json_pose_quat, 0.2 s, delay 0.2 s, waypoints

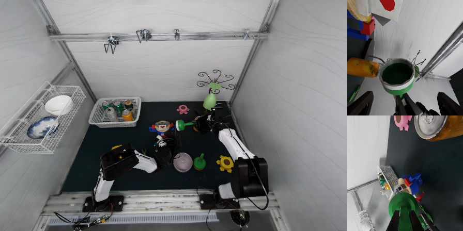R 385 -193 198, 59 56 -58, -54 -25 -80, 12. L 337 -81 175, 95 -30 9, 1 30 95, 88. Camera -135 -60 882, 65 -1 -76, -2 -100 0
{"right": {"position": [0.385, -0.193, 0.198], "rotation": [0.437, -0.780, 0.427, -0.138], "gripper": 0.012}, "left": {"position": [0.337, -0.081, 0.175], "rotation": [0.651, 0.480, 0.475, 0.346], "gripper": 0.088}}

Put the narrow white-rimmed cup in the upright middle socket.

{"right": {"position": [0.389, -0.186, 0.214], "rotation": [0.459, -0.772, 0.413, -0.150], "gripper": 0.000}, "left": {"position": [0.340, -0.082, 0.178], "rotation": [0.656, 0.475, 0.473, 0.346], "gripper": 0.089}}
